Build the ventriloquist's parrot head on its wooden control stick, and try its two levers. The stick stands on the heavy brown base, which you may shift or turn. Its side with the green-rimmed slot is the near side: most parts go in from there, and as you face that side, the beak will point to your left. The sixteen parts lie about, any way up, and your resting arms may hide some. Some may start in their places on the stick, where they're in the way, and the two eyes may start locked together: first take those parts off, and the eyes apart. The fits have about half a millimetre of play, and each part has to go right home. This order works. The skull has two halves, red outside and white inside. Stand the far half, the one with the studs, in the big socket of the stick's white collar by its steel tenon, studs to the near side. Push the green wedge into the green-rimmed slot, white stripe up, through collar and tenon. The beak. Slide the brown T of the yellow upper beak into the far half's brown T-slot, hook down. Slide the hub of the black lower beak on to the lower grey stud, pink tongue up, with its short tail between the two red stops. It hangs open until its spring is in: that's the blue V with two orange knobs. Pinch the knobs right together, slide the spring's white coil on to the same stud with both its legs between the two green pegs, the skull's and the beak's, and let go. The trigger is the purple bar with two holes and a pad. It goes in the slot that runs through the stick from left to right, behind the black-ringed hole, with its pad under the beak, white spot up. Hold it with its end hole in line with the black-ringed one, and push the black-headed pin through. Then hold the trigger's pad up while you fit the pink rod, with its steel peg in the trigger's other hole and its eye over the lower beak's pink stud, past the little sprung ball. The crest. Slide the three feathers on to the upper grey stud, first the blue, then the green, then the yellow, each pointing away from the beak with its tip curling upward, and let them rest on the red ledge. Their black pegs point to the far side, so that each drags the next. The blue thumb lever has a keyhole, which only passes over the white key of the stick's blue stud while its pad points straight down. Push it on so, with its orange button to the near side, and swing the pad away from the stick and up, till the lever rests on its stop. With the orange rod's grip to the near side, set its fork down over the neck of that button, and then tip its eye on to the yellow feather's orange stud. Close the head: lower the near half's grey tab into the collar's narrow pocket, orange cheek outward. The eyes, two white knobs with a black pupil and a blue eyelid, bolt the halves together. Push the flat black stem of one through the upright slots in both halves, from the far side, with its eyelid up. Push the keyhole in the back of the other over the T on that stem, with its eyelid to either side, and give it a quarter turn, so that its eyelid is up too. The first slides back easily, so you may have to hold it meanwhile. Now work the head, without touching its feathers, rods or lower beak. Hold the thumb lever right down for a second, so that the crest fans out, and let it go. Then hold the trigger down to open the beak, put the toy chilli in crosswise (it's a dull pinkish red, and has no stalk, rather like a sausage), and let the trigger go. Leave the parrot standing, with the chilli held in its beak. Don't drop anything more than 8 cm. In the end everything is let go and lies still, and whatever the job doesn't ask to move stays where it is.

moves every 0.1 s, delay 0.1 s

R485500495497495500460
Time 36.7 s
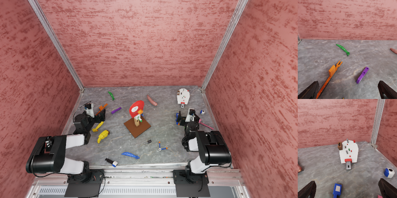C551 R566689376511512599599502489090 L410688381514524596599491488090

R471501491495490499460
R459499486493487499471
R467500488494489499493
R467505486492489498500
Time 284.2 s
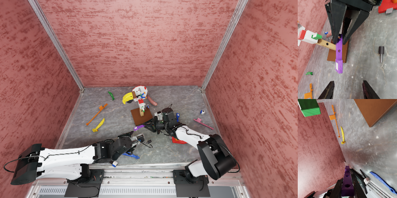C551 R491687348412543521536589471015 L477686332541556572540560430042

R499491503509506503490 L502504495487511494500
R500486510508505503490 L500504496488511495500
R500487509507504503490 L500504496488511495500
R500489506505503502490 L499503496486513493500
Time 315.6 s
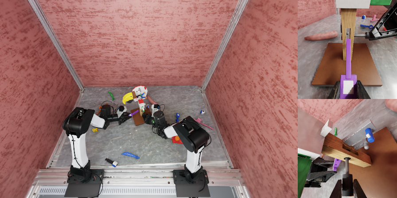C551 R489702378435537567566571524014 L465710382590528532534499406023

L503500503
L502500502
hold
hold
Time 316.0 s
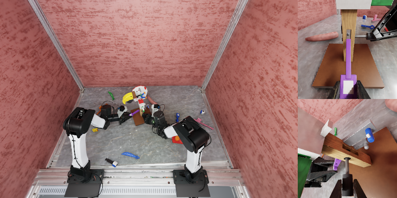C551 R489702378435537566566571524014 L466710383590528534535500406023

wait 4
L501501498
L503501498
L503501498
L502501498
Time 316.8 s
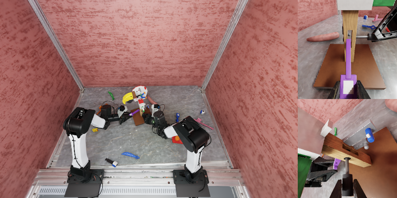C551 R489702378435537566566571524014 L466710383590528535536501407023

L502501499
hold
L501501500
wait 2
L501499500
L501500499
hold
L501501499
L500501500
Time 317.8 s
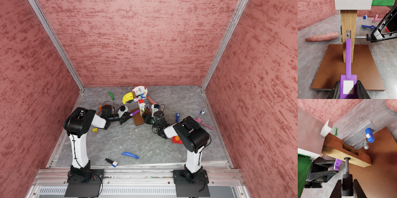C551 R489702378435537566566571524014 L467710383590528534536500407023

hold
L500500500
hold
L501500500
hold
L501499500
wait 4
L504499501
L507500503500501500490
L507500503
L508499504
L509499504
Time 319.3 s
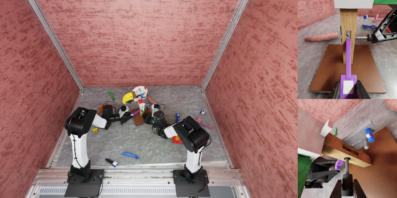C551 R489702378435537566566571524014 L468711383589529535536500407023

L509499504
L509499504
L509498503
L507498503
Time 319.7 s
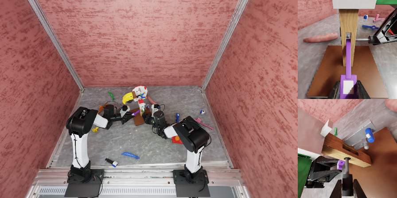C551 R489702378435537566566571524014 L470711384589529534536500407023

L505498502
L503498502
L503498501
L503498501
L503498501
L503499501
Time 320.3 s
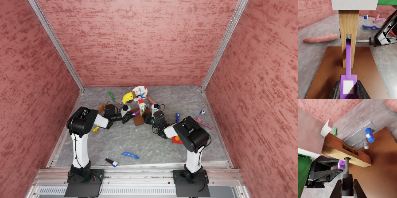C551 R489702378435537566566571524014 L471711385589529535536500407023

hold
hold
hold
hold
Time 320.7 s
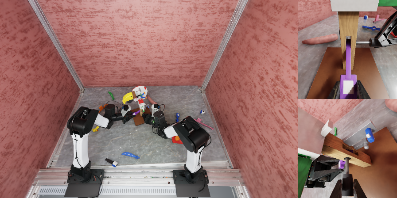C551 R489702378435537566566571524014 L472711385589529534536501407023

R498500501502501501490 L499497500
R496501502504503501490 L499496500
R496501502504503501490 L497496500
R499501503504504501490 L494496501
R499501503504503502490 L497496499
R499500503504503502490 L500496498
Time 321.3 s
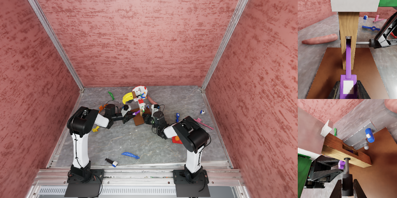C551 R489702378436537567566571524014 L472711385590529534535500406023

R499500503503502502490 L500496498
R500500502503502502490 L500496498
R500500502503502502490 L499496499
R500499502502502501490 L498496499
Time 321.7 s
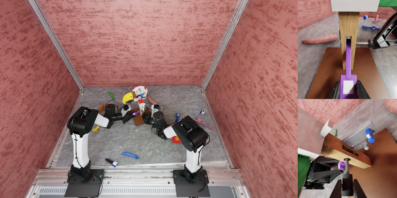C551 R489702378436535568566571525014 L472711385590529534535500406023

L499496499
L499496498
L500496498
L500497498
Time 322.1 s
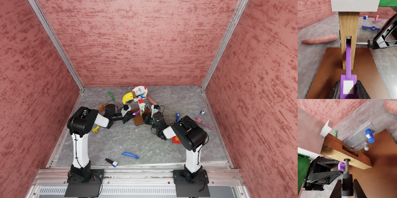C551 R489702378437534570566571525014 L472711385590529534535500406023

L500497498
L500497499
L500498499
hold
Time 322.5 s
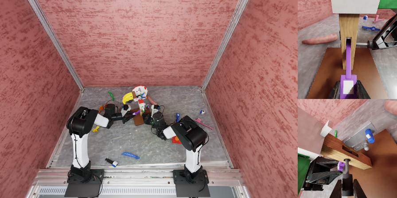C551 R489702378437534570566571525014 L472710385590529534535500406023

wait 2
R501499502 L500499499
R502499503 L501498499
R501499504 L498498500
R499499504 L495498501
R498499505 L496498501
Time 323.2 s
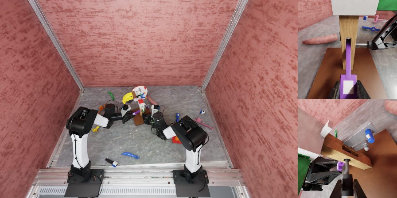C551 R489702378437534570566571525014 L472710385590529534535500406023

R498499507 L499499501
R498499507
R498499506 L501501502
R498499505 L500501501
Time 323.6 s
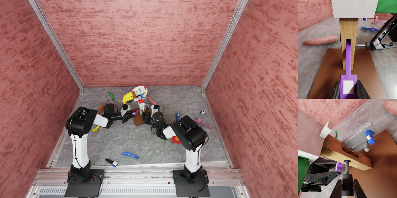C551 R489702379437534570566571525014 L471709385590528534535500406023

R499499505 L499501501
R499499504 L498502501
R499499504 L498502500
R499499504 L499502501
R499499504 L500502501
R499499504 L501503501
R499499504 L501503502
R499499504 L500503501
R499499504 L499503501
R499499504 L499503501
R499499504 L498503500
R499499504 L499503501
R499499504 L500504501
R499499504 L501504501
R499499504 L501504502
R499499503 L500503501
R499499503 L499502501
R499499504 L499502501
R499499504 L500502501
R499499504 L500502501
R499499504 L500502501
R499499504 L500502501
R499499504 L500502501
R499499504 L500502501
R499499504 L500502501
R499499504 L500502501
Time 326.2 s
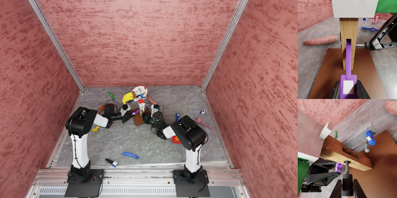C551 R488702379437534570566571525014 L471709385590528534535500406023

R499499504 L500502501
R499499504 L500502501
R499499504 L500502501
R499499504 L500502501
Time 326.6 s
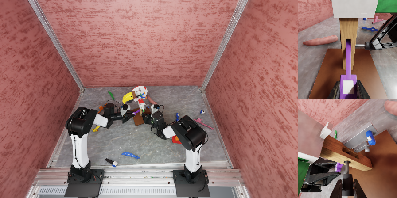C551 R488702379437534570566571525014 L471709385590528533535500406023

R499499504
R499499504 L500502501
R499499504 L500502500
R499499504
R499499504
R499499504
R499499504
R499499504
R499499505
R499499505
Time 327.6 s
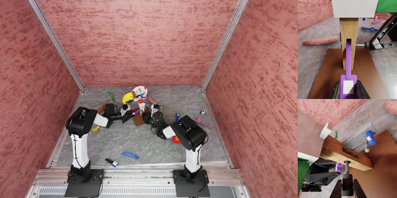C551 R488702379437534570566571525014 L471709385590528533534501406023

R498499505
R498499506
R498499506
R498499506
R498499506
R498499506
R498499506
R498499506
R498499506
R498499506
R499500501
R499500496
R499500496
R500500496 L503503500
R500500496 L505504500
R500500496 L505504500
R500500496 L502504501
R499500496 L499503502
R499500496 L501503501
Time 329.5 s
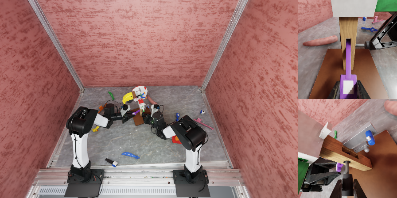C551 R488702379437534570566571525014 L471709385590527533534501406023

R499500496 L503503499
R499500496 L503503500
R499500496 L503503500
R500500496 L503503500
R500500497 L503503500
R501500497 L503503500
R501500497
R501500498
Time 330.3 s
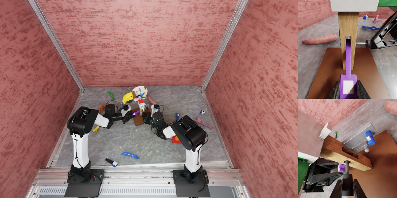C551 R489702379437534570566571525014 L472711385590529534535501406023

L500497500
L500497500
L500497500
L500497500
L500497500
L500497500
L500497500
L500497500
L500497500
L500497500
L500497500
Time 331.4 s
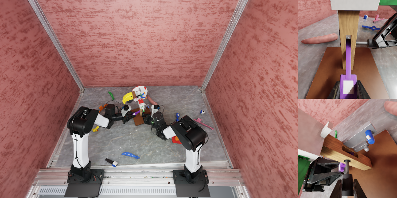C551 R489702379437534570566571525014 L472711385590529534535500406023

L500498500
L500498500
L500497500
L500498499
L500498499
L501498499
L501498499
L500498499
L500498500
R500501499 L498496500
R499500499500499501490 L497495501
L496496500
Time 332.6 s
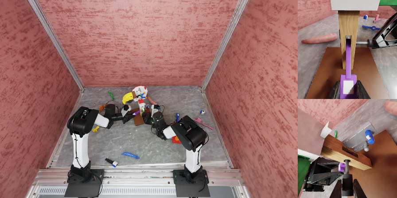C551 R489702379437534570566571525014 L472711385590529534535500406023

L496497500
R498500498 L499499499
R498500498 L502500499
L502500499
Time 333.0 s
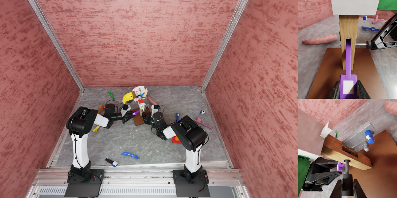C551 R489702379437534570566571525014 L472710385590529533535500406023

hold
hold
hold
hold
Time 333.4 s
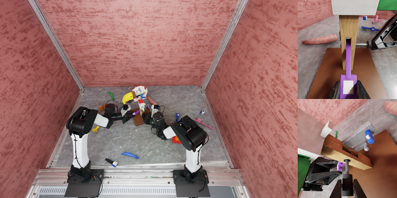C551 R489702378437533570566571525014 L472710385590529533535500406023

hold
R499500501 L501501500
R500500502500500500490 L501502500
R501500504 L499502501
R501500505 L496502502
R499500506 L497502502
R498500507 L498503502
R498500507 L500502501
R498500507 L501502502
R498500507 L500502501
R498500507 L498502502
R499500506 L496502502
R499500504 L496501501
R500500503 L498501500
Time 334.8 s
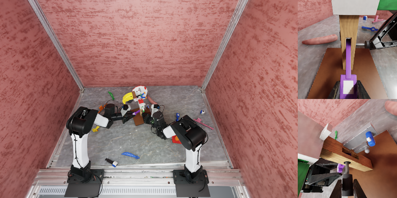C551 R488702379436533570565572525014 L472710385590529533535500406023

R499500502 L499501501
R499500502 L500501501
R499500502 L501501501
R499500502 L500500501
R499500502 L498500501
R499500502 L497500501
L497500500
L498500500
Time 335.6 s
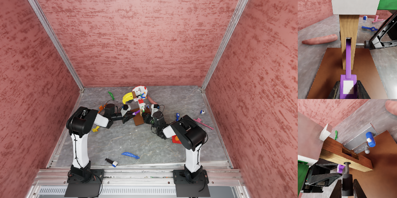C551 R488702380436533569565572525014 L472710385590529533535499406023

L499499501
L500499501
L501499502
L500499501
L498499501
L497498501
L497498500
L498499501
L499500501
hold
R500500501
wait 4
R498500503
R497500505
R496500508
R496500509
R497500507
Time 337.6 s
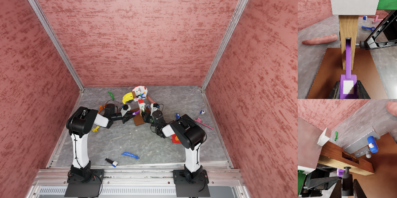C551 R487702382436533570565572525014 L472710385590529533535500406023

R498500506
R498500505
R498500504
R499500502
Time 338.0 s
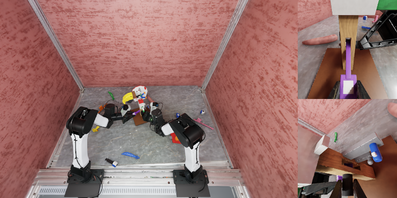C551 R487702384436533570565572525014 L472710385590529533535500406023

R499500502
R499500502
R499500502
R499500502
R499500502
R499500502
R499500502
R499500502500500500514 L500501500500499500514
R499500501500500500512 L500501500500500500509
R500500501500500500510 L501495501503500499508
R503506496 L503489504507500498500
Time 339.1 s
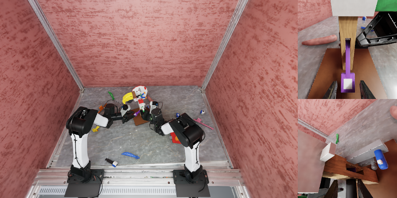C551 R486700386436532570564572526026 L471709385590528532534500406033

R510504488497500499500 L503485502513501493500
R519503479496501499500 L501483499516503488500
R530503473493504499500 L493500494507501489500
R538503470489506500500 L485520489494499493500
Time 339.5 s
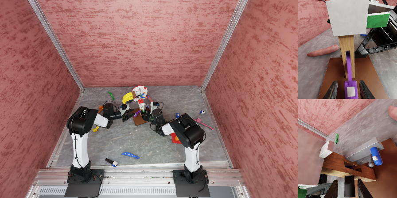C551 R487700385436532570565572526026 L472704386593519533532509406032

R542505474485510502500 L478520488490497497500
R546513475480513503500 L475514489491496499500
R547522476475515504500 L483509492494497500500
R549526476473517505500 L492505494496498500500
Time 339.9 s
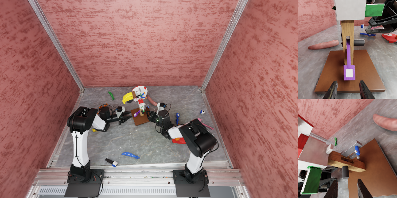C551 R499695379441533574563576516026 L464709383593515533533503406032

R549528477472518506500 L500501496
R549530477471519507500 L502501496
R547531477471519508500 L502501497
R546531475471519508500 L502501497
